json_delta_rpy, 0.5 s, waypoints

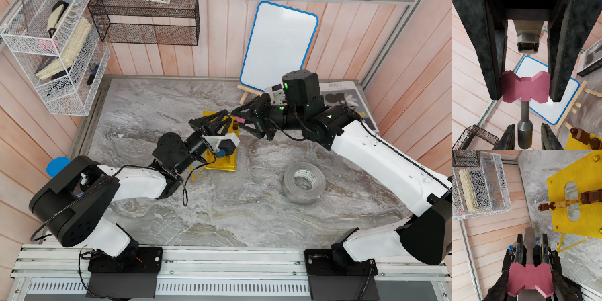R 298 -3 296, 37 79 -48, -20 -44 -88, 35. L 322 30 269, 69 -69 20, -22 -47 -86, 25. Camera -151 41 839, 54 -2 -84, 1 -100 2

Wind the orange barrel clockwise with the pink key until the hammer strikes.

{"right": {"position": {"x": -2.0, "y": 0.0, "z": -4.0}, "rotation": {"roll": -0.1, "pitch": 0.7, "yaw": -0.1}, "grip": 0.00}, "left": {"position": {"x": -24.2, "y": 21.8, "z": -10.0}, "rotation": {"roll": 0.1, "pitch": 0.2, "yaw": 0.1}, "grip": 0.28}}
